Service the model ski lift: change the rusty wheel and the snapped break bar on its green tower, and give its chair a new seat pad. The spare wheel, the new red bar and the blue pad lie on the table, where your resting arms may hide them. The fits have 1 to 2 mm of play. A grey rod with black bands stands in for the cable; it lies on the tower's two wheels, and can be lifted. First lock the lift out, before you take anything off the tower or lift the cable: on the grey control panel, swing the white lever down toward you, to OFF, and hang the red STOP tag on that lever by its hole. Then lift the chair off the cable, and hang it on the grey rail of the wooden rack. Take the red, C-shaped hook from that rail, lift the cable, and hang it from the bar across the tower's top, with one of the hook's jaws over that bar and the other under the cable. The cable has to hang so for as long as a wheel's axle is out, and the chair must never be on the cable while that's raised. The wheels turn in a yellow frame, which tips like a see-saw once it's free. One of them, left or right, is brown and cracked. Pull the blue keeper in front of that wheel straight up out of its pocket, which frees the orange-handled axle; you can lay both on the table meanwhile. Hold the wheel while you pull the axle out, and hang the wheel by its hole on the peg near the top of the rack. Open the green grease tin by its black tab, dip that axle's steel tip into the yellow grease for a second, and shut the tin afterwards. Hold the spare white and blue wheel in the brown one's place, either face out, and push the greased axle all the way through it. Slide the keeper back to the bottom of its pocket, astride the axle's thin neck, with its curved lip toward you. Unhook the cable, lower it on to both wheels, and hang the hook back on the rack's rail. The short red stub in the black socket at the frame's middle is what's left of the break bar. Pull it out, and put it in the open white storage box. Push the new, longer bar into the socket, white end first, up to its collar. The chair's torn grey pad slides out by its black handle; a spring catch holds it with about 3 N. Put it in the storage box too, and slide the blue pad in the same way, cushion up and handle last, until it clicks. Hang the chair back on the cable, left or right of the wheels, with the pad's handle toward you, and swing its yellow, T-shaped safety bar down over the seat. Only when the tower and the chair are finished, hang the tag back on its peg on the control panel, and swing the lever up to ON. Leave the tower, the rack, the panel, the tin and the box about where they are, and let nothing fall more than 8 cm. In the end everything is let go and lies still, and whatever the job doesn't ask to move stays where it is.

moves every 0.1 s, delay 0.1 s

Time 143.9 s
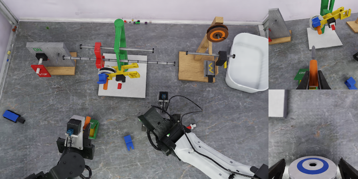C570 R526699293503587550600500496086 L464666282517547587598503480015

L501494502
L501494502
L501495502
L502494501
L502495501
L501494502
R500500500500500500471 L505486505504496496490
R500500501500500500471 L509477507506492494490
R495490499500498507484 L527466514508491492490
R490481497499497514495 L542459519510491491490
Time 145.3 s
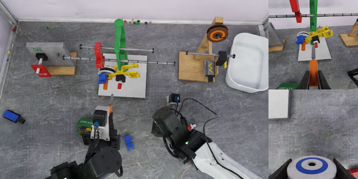C570 R532693289482584552597525493063 L487656290512538592599499488015

R486466507507497545500 L546511521506494496490
R483461510508497546500 L538517521504495498490
R480462513509497546500 L520509523503496498490
R479463515509497545500 L508500526503498498490
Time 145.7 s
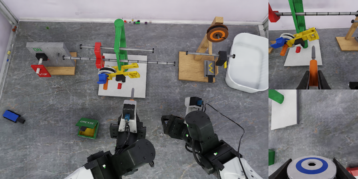C570 R534688290456569558580560490063 L501663295508536593600500491015

R477463517509497543500 L499496525502498499490
R476462519509497541500 L495499524501498501490
R474461520510496539500 L500503514
R474460520511497537500 L502505506
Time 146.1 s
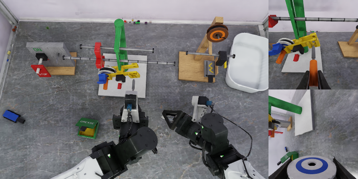C570 R531685294438547562553584489063 L500662302505534594600500495015

R470455520512496536500 L502505502
R466449520514496535500 L501506501
R467451522513497535500 L501506501
R468453524513499535500 L501506501
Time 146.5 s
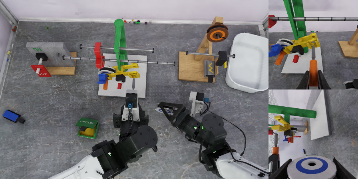C570 R524681300429526566527596491064 L500661303506534594600500494015

R463462525510496532500 L500507501
R458471523507492529500 L500507501
R471474528507489523500 L500508501
R487476531507488518500 L500508501
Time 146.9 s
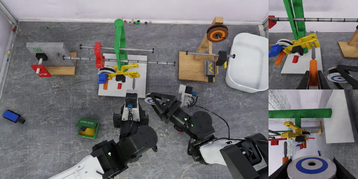C570 R513678309424507564502600492064 L500661303506534594600499494015

R499480532506488513500 L500508501
R505487534505488509500 L500508501
R503494529504489506500 L500508501498501502490
R501499524504490504500 L499507500
